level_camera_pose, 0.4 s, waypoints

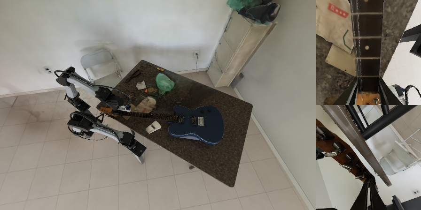R -449 968 502, 37 8 93, -51 85 13, 6. L -275 926 498, 32 95 -5, -15 0 -99, 40. Camera 988, 1 85 53, 100 -1 0
R388742375537508593449585513006 L431732375532595495485500401040

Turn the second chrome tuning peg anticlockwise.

R388742375536507593471596504000 L431731375532595495485500401030
